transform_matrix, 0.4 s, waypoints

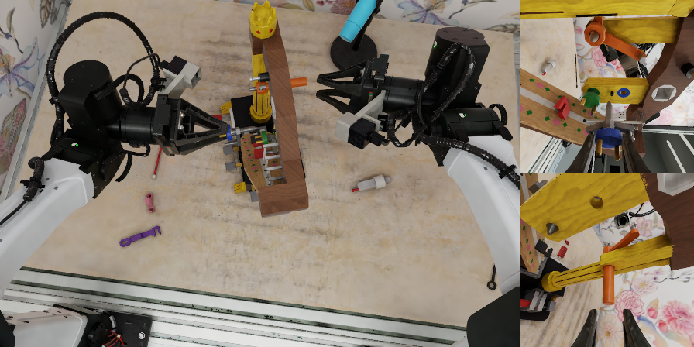R 448 -62 247, 14 97 -22, 45 13 89, 23. L 351 91 250, 7 -100 -6, -1 -6 100, 25. Camera 159 1 764, 25 4 -97, 13 -99 -1
right matrix: -0.884 0.445 0.140 0.448 0.220 0.134 0.966 -0.062 0.412 0.885 -0.217 0.247; gripper: 0.023
left matrix: 0.997 -0.014 0.072 0.351 0.071 -0.062 -0.996 0.091 0.018 0.998 -0.061 0.250; gripper: 0.025

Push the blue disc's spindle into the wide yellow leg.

right matrix: -0.885 0.445 0.140 0.448 0.221 0.134 0.966 -0.062 0.411 0.885 -0.217 0.247
left matrix: 0.995 -0.086 0.047 0.343 0.044 -0.039 -0.998 0.080 0.088 0.996 -0.035 0.268; gripper: 0.000
